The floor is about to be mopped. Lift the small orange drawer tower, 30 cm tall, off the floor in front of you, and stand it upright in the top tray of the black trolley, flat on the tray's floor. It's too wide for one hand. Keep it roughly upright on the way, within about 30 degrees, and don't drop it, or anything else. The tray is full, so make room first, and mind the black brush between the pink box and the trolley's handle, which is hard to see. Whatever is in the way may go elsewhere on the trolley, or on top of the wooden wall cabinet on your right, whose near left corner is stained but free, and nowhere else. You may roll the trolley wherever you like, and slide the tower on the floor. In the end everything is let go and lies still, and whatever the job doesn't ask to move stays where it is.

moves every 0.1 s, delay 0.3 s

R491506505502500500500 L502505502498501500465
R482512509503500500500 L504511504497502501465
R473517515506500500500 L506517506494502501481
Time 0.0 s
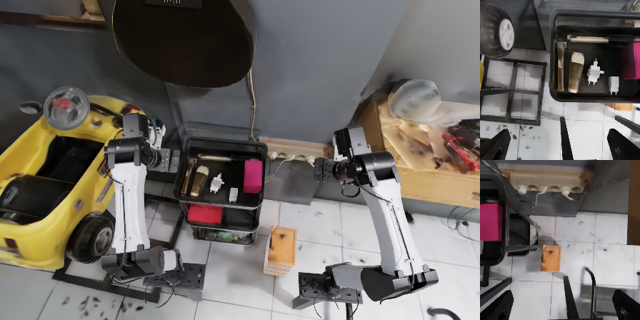C556 R572668356504588547600500491094 L440669367506588547600498491095

R469516520509501500500 L507523507493503501500
R471514523511503500500 L506523508493502502500
R471513525512504500500 L506524508493502502500
R470514527512505500500 L507524510492503502500
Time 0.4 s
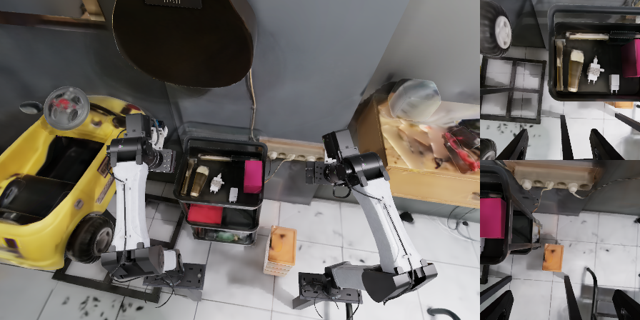C556 R565674357503589546600499495094 L441672368506589544599498489061

R469516528512505500500 L508526511492503502500
R467517529512505501500 L508528510491503502500
R468516528513505501500 L508529509491503503500
R467514528513505501500 L508528509491503503500
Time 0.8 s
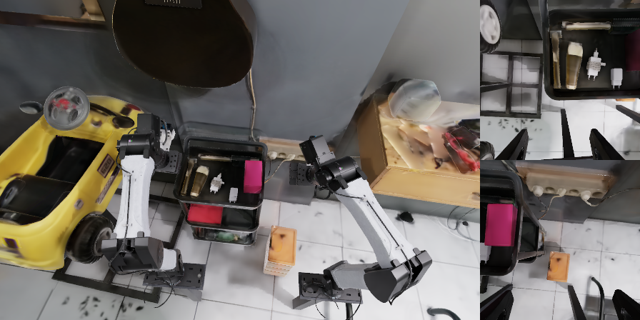C556 R555681362503585552600498497094 L444679370507593537599499485061

R467514528513504501500 L508528509491503503500
R466514528513504501500 L508528509491503503500
R467515528513504501500 L508528508491503503500
R467515527513504501500 L508529508491503502500
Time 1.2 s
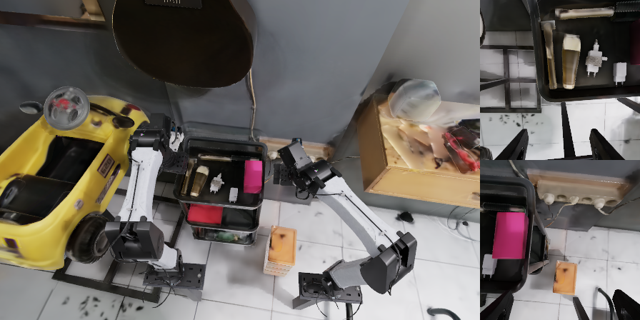C556 R544689369504581558600498496094 L447688373506596528598499481061

R466516527513504501500 L508529507490503502500
R466515526512504502500 L508529507490503503500
R468517526512504502500 L509529506490504503500
R470518527512503502500 L508528506491504503500
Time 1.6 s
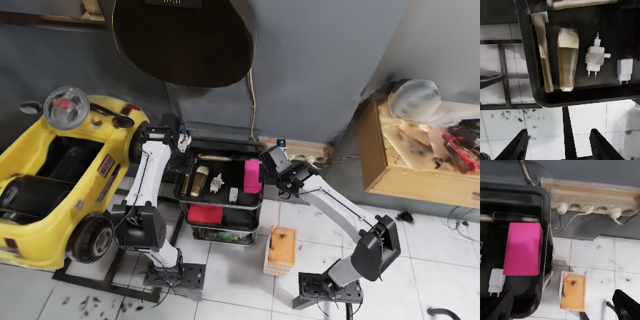C556 R532697376505576565600497497094 L450697377505598518597499477061

R471519527513503501500 L508526505491503503500
R475520525510503501500 L506523504492503502500
R480519522508503501500 L505518503493503502500
R485515519506503502500 L504513502494502502500
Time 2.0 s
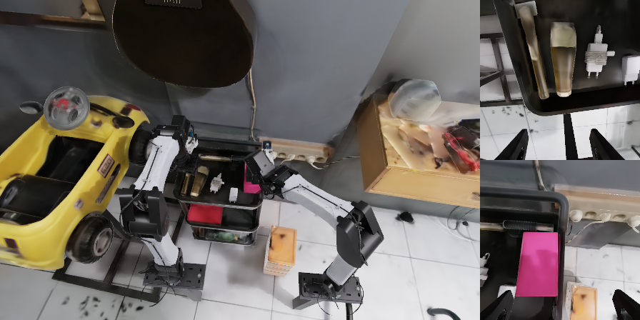C556 R524704382505572570600497496094 L453705379504599510596499473061

R488509517506503502500 L503509502495502502500
R489505515506503502500 L503507502496502502500
R492500513505503502500 L502504501497501501500
R493499512505503502500 L502503500497501501500
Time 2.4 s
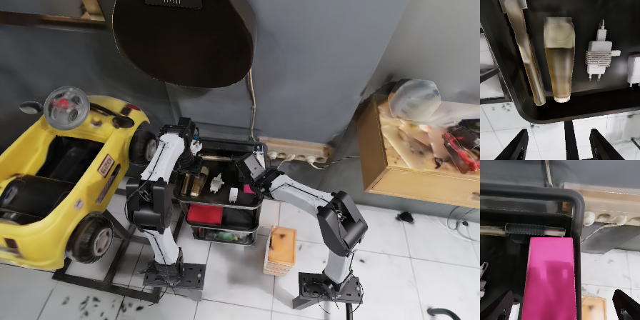C556 R518714388505569572600497496094 L455711380502600503596498471061

R493497511505502502500 L502503500497501501500
R493497512505502502500 L502504501497502501500
R494499512505502501500 L502504500497502501500
R494500512504502501500 L502504500497502501500
